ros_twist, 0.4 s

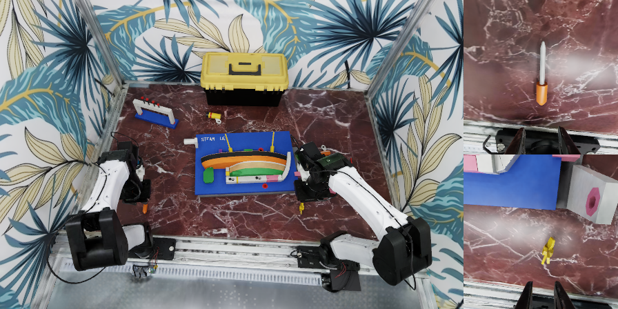R 170 -219 105, 4 3 -100, 17 -99 -3, 19. L 137 332 75, -11 0 -99, 14 -99 -1, 31. Camera -179 10 979, 50 2 -87, 5 -100 1

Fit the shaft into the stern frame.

right_twist: {linear: {x: -0.002, y: -0.001, z: -0.001}, angular: {x: -0.01, y: 0.00, z: 0.01}}
right_gripper: {position: 0.020}
left_twist: {linear: {x: -0.001, y: -0.001, z: 0.000}, angular: {x: -0.01, y: 0.00, z: 0.00}}
left_gripper: {position: 0.030}
